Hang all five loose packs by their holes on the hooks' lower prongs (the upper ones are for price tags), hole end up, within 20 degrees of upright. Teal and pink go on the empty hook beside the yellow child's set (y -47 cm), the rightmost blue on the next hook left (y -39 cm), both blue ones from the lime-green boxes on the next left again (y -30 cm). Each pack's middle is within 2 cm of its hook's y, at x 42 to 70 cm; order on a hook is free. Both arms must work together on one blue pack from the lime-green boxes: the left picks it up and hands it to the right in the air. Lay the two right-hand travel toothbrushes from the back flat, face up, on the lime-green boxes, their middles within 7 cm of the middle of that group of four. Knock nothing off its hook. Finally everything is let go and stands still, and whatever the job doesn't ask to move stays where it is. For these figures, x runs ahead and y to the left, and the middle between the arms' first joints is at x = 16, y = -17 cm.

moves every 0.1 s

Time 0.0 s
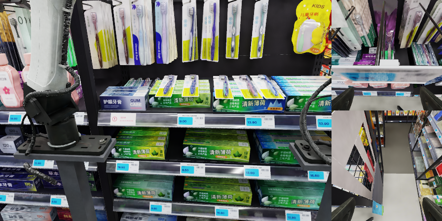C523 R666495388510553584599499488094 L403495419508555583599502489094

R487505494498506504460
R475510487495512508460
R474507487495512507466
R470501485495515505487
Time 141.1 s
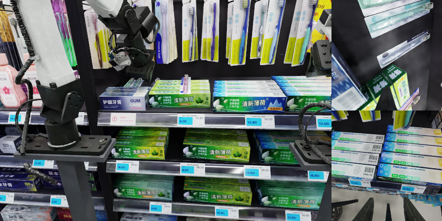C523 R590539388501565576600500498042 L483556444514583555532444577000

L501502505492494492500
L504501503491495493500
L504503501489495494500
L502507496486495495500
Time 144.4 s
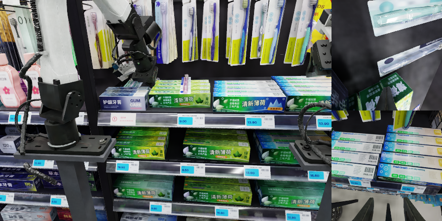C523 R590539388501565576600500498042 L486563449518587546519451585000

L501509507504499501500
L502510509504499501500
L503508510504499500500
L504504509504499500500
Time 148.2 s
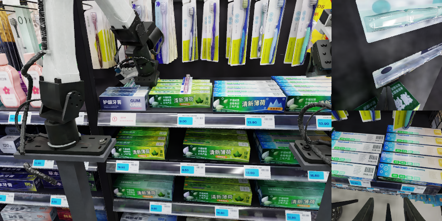C523 R590539388501565576600500498042 L486567452515586548518450585000

L503508496494502500500
L502508497494502500500
L502508497494502500500
L502508497494502500500
L503508496494502500500
L503508496494502500500
L502508497494502500500
L502508497494502500500
L502508497494502500500
L502508497494502500500
L502508497494502500500
L503508496494502500500
L503510496492502500500
L502513497491503500500
L502513497491503500500
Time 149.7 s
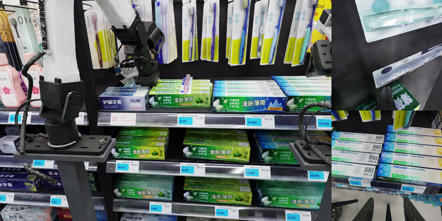C523 R590539388501565576600500498042 L487567453515586548518450585000

L503513495492503500500
L499513489491503500500
L499513488491503501500
L499513487491503501500
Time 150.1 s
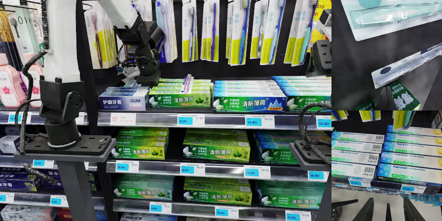C523 R590539388501565576600500498042 L488567454515586548518449584000

L498513487491503501500
L498513487491503501500
L498513488491503501500
L498513487491503501500
L498513487491503500500
L498513487491502500500
L498513487491502501500
L499513487491503500500
L498513487491502501500
L498513487491502501500
L496509490493502501500
L493505493496502502500
L490505493496502505500
L486505493496502508500
L482506493497501511500
L478506494497500514500
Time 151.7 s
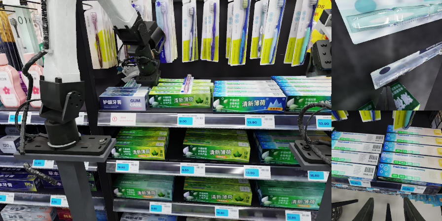C523 R590539388501565576600500498042 L487567455513586549521449583000

L477506493496500515500
L477506493496500515500
L478506492496500515500
L478506492495500515500
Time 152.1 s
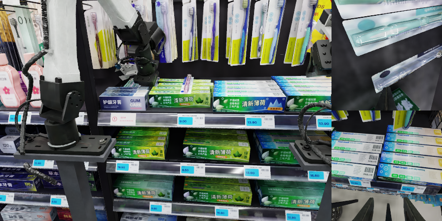C523 R590539388501565576600500498042 L484567456506585552525449582000

L478506492495500515500
L478506492495499514500
L481506492494499512500
L484506492494500510500
